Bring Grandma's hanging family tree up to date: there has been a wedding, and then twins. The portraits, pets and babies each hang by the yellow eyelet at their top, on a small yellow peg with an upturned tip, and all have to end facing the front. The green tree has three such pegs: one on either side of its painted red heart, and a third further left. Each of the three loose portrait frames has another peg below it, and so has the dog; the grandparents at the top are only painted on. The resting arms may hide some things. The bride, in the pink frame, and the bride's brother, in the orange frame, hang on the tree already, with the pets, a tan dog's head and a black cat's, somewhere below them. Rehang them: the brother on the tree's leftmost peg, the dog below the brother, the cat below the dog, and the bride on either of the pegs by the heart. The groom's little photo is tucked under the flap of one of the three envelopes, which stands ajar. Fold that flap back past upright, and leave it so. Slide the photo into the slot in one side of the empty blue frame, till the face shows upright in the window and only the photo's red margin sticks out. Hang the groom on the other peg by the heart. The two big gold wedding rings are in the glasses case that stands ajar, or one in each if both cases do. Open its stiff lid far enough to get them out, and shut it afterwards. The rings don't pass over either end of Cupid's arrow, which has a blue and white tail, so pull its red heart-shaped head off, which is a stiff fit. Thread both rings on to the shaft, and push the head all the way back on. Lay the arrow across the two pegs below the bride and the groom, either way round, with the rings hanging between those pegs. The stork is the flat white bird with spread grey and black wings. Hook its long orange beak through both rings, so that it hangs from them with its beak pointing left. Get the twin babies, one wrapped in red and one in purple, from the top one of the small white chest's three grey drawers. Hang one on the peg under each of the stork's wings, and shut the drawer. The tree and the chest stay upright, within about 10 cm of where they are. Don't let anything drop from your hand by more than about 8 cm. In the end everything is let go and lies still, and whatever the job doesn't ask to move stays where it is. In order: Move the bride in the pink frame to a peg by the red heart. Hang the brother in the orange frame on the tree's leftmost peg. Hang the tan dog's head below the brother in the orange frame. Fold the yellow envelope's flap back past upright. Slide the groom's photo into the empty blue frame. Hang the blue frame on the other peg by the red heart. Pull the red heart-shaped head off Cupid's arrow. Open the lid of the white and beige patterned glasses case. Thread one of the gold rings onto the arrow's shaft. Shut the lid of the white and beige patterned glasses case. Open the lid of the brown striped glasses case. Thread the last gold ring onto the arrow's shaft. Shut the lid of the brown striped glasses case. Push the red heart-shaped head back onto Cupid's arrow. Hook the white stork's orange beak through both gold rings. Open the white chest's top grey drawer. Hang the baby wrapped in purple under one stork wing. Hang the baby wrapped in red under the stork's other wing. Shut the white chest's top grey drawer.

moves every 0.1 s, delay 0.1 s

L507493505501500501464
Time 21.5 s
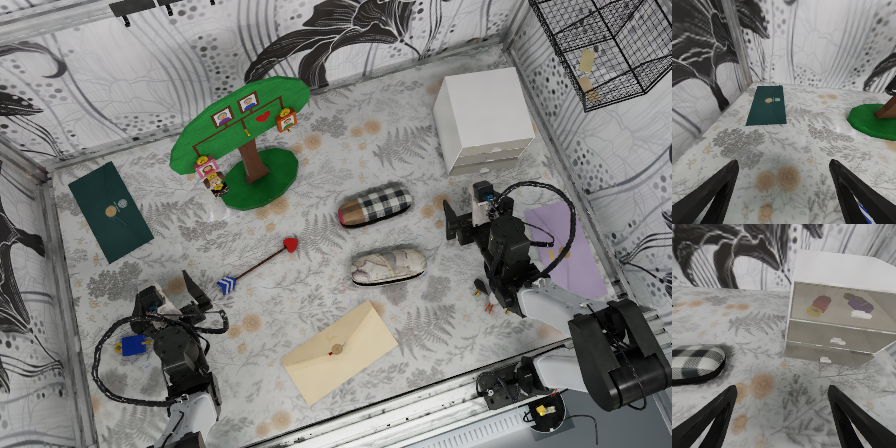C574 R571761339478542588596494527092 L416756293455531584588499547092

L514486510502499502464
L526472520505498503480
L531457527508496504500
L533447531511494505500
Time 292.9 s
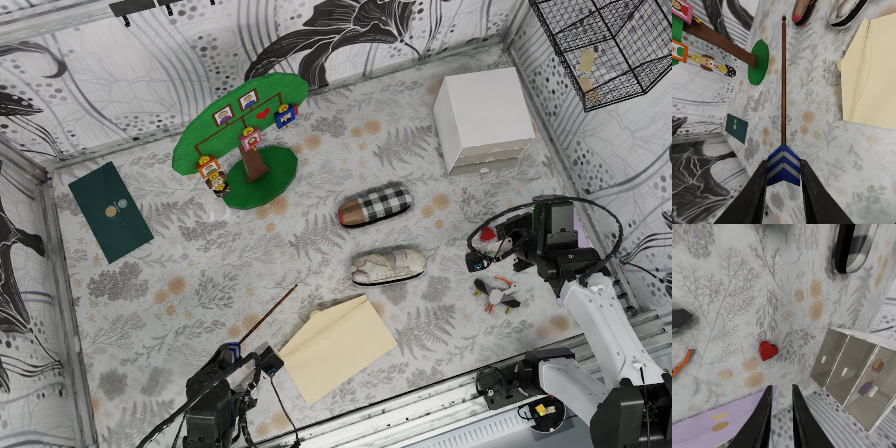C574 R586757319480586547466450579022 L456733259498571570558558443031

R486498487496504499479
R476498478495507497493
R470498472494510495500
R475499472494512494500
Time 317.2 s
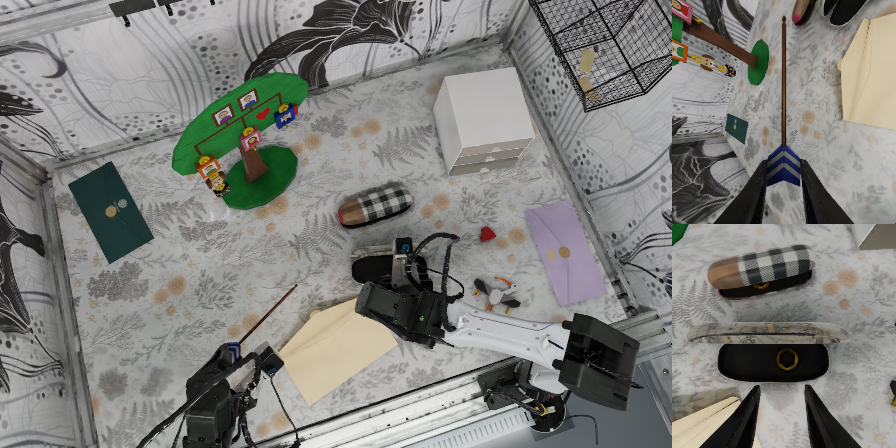C574 R535764296497583556600499507046 L456733259498571570558558443031

R500504502
R500504502
R500504502
R500503501
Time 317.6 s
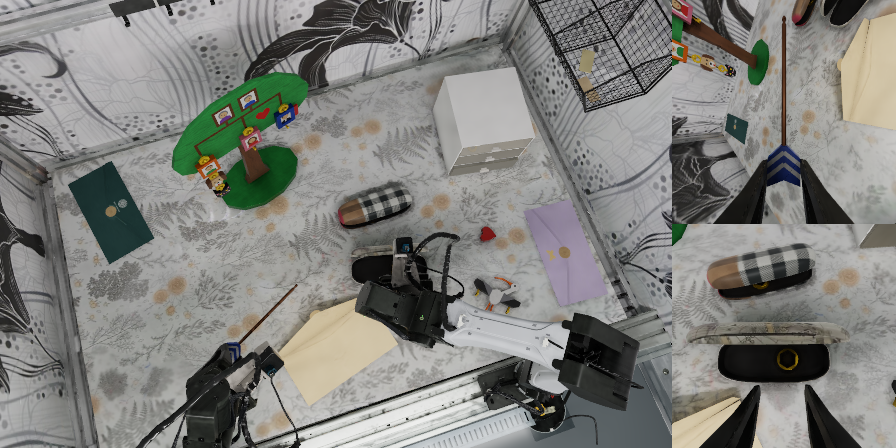C574 R535765296497583556600499506046 L456733259498571570558558443031

R500502500
hold
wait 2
R500508506
R501515510500501499500
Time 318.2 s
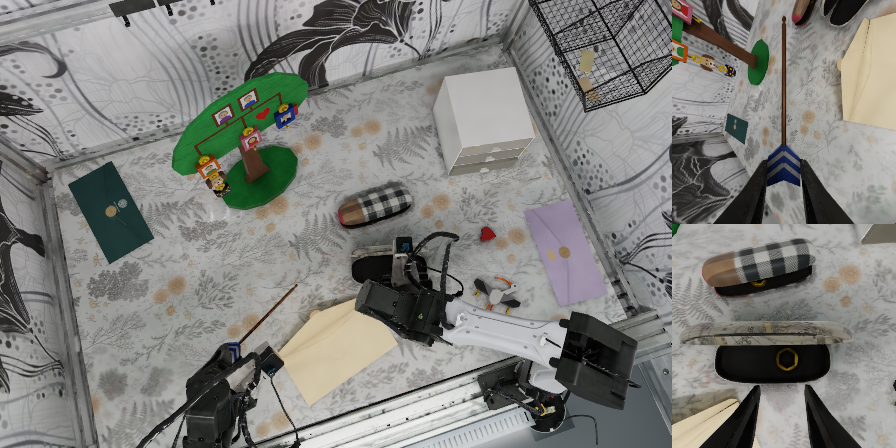C574 R535765296498583555600499505046 L456733259498571570558558443031

R502516510
R504518508
R504517506500498498500
R505517506500497497500
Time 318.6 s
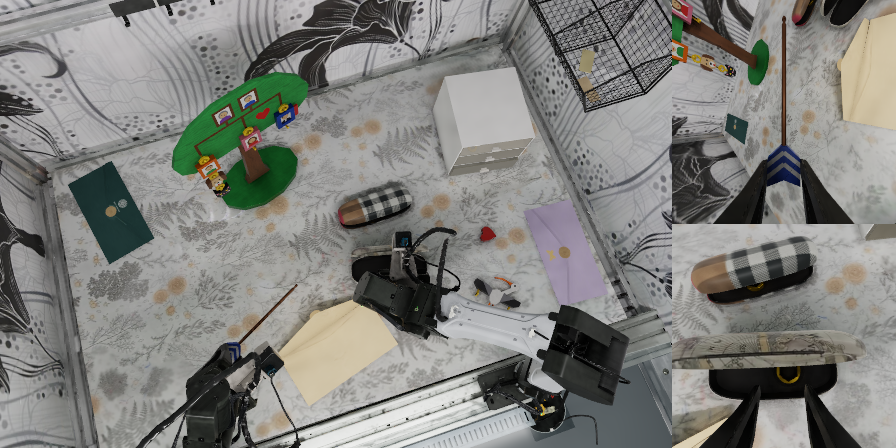C574 R534768300498583555600500503046 L456733259498571570558558443031

R505517505500497497500
R504514503500497497500
R504512503500498498500
R504512503500498498500
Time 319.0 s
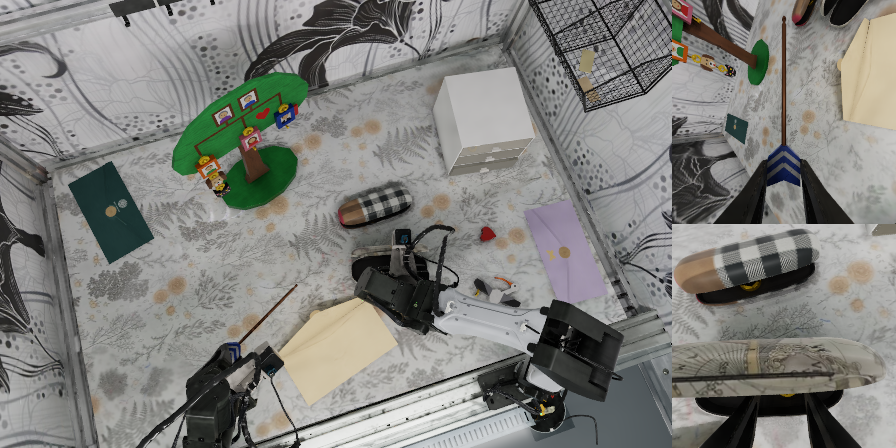C574 R534772302498583556600500503046 L456733259498571570558558443031

R505513504499498497500
R505513503499498497500
R504510501499497497500
R504507498499497497500
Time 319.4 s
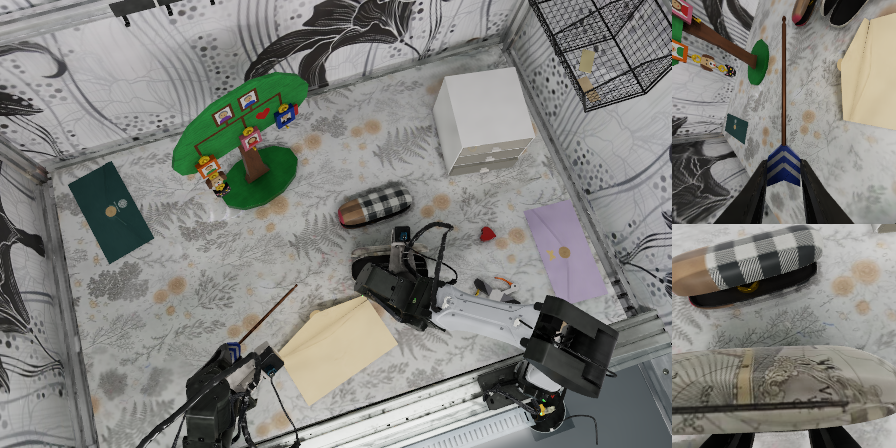C574 R534774304498583556600500502046 L456733259498571570558558443031

R505506497499497497500
R506506497499498497500
R506506497499498497500
R506506497499498497500
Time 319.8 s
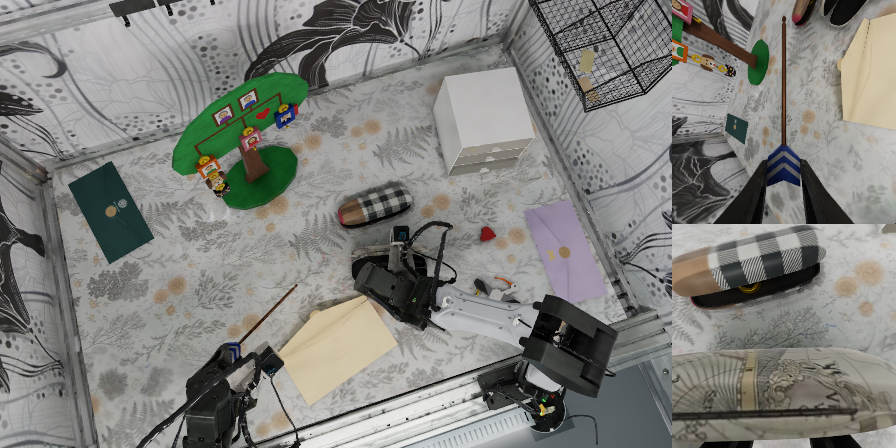C574 R534774304498583556600501503046 L456733259498571570558558443031

R506506497499498497500
R506506497499498497500
R506506497499498497500
R506506497499498497500
R506505497499499497500
R503503498
R502502499
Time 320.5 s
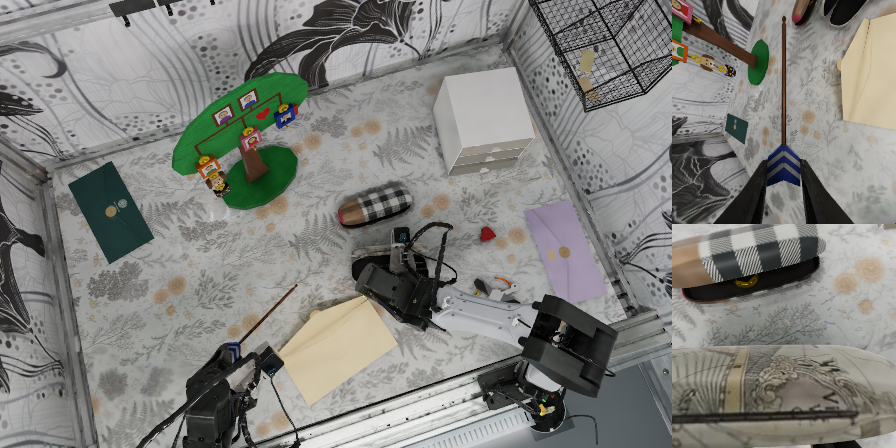C574 R535775304499584555600499505046 L456733259498571570558558443031

R502501499
R502501500
R502502499
R502501499
R501501499
R501501499
R501501499
R502501499
R502501499
R501501499
R501501499
R501501499
R501501499
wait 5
R501503500
R500506500
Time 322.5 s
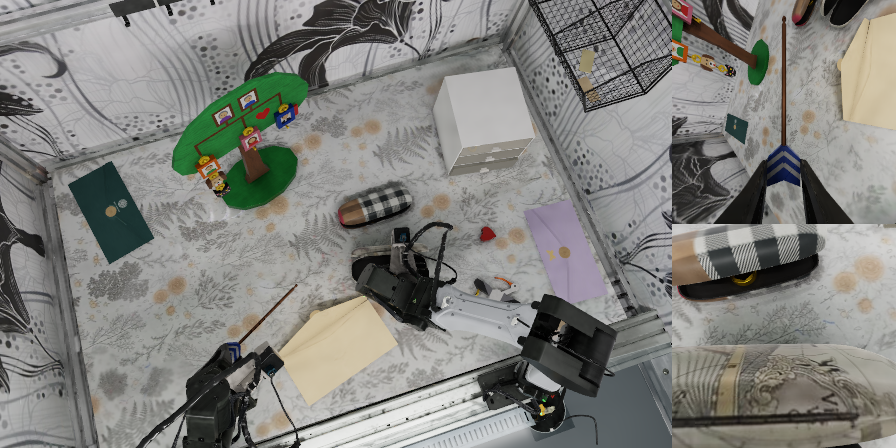C574 R535776304499584555600498505046 L456733259498571570558558443031

R500505500501500500460
R500504500501500501460
R500502500501500501471
R500501501501500501471
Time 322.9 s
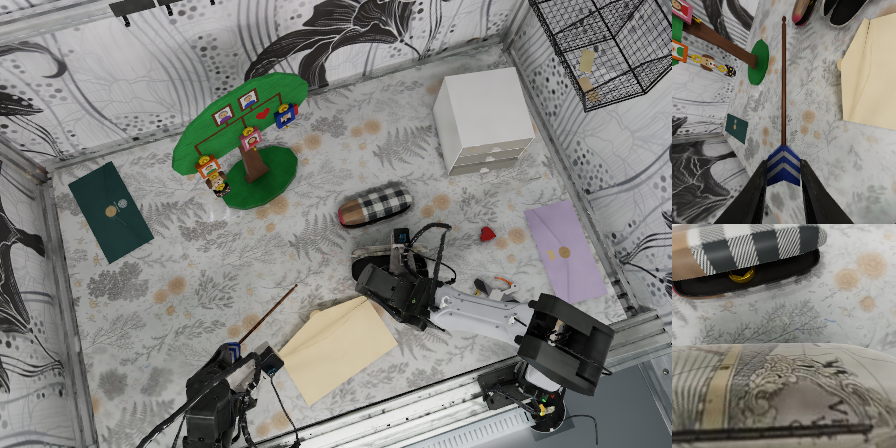C574 R536777303500584554600497505031 L456733259498571570558558443031

R500501500501500501471
R500494499
R500486498
R500478492
R500469487
R498461483
R497457482502501503490
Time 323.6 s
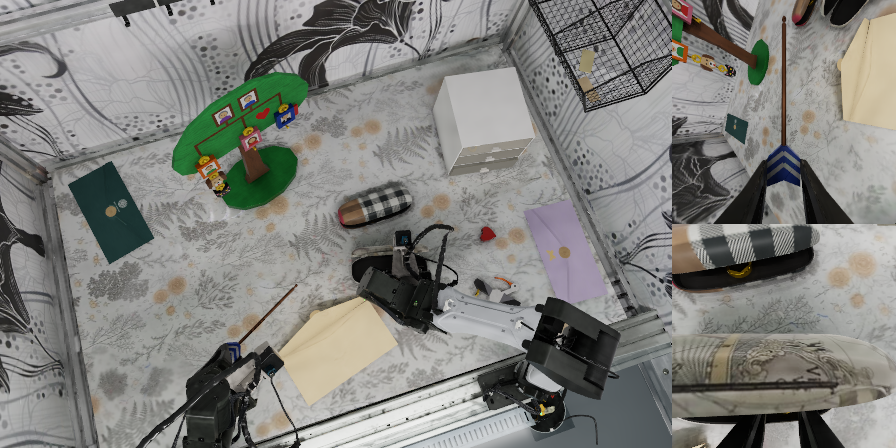C574 R537774301501585553600495506031 L456733259498571570558558443031

R499458482502502503490
R502460482503503502490
R498467488499502506490
R493473496496501511490
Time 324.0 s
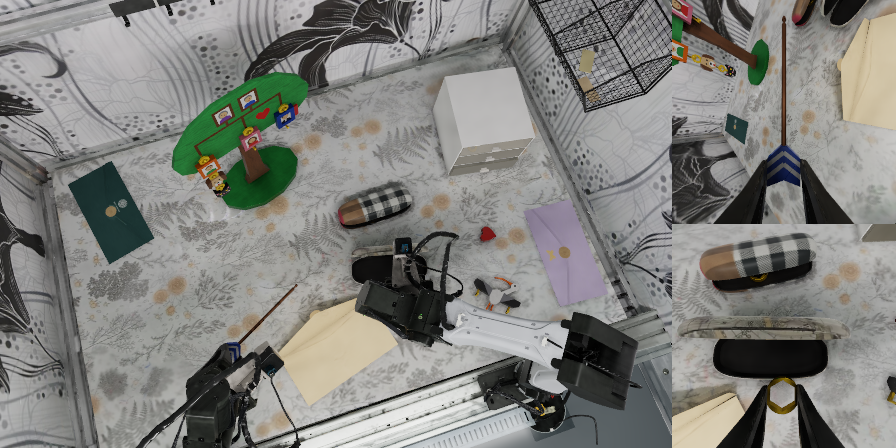C574 R535764294499585553600497507031 L456733259498571570558558443031

R485476502492500517490
R479476503489498522490
R472474503487496525490
R467472502487494528490
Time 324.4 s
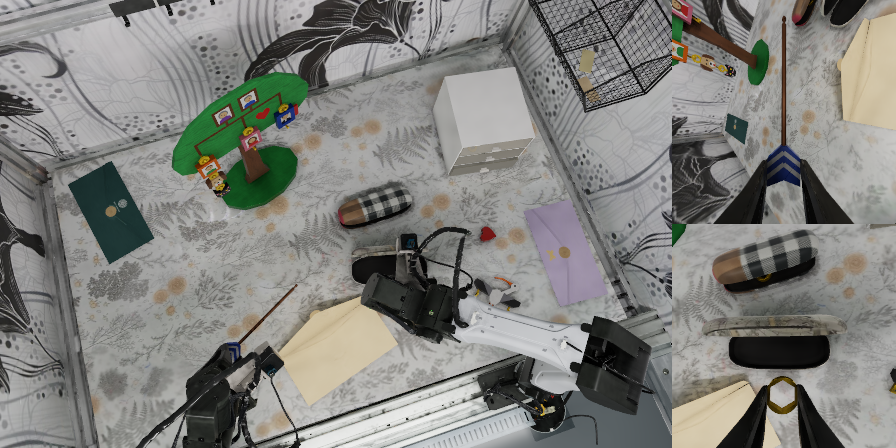C574 R534760294491589545600508505031 L456733259498571570558558443031

R463471502487493529490
R462470502487493529490
R461468502488493530490
R461466502488492531490
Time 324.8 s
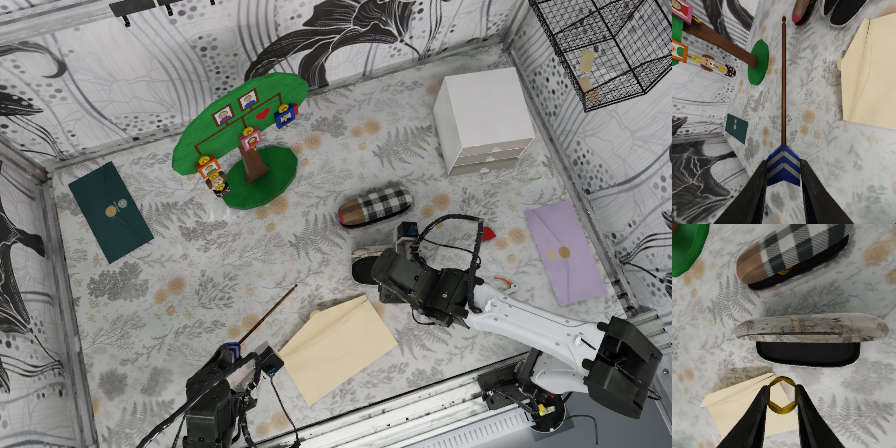C574 R529758295474591533596526504031 L456733259498571570558558443031

R461465501489492531490
R461463502489492531490
R461462502489492532490
R461461503489493532490
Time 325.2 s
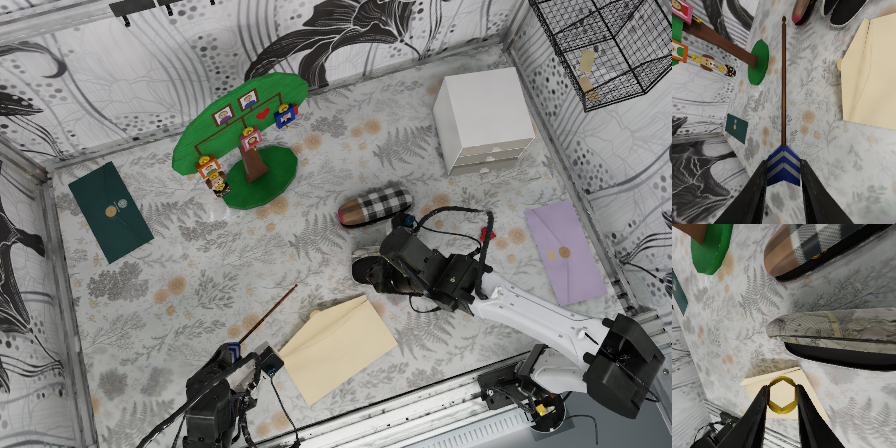C574 R521754295451585517587550500031 L456733259498571570558558443031

R462462503488493531490
R462464503488493531490
R463465503487493531490
R463463504488494531490
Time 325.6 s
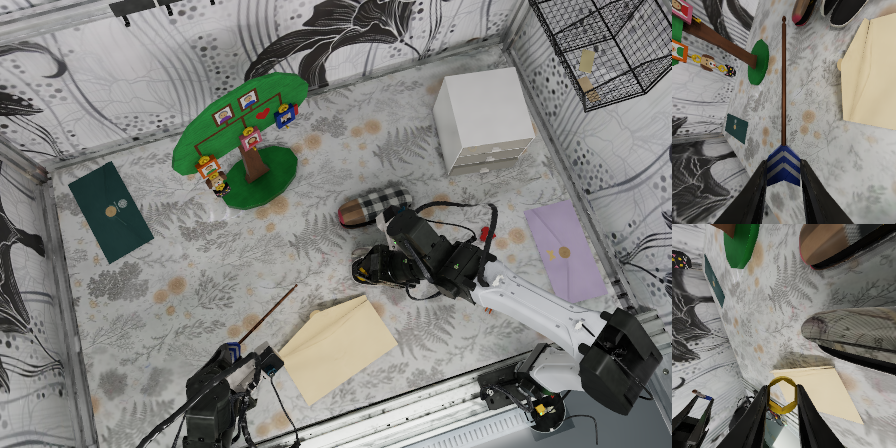C574 R513749296432573504573568494031 L456733259498571570558558443031

R465462503488493531490
R467463502488493531490
R469463502487493531490
R471465501487493530490
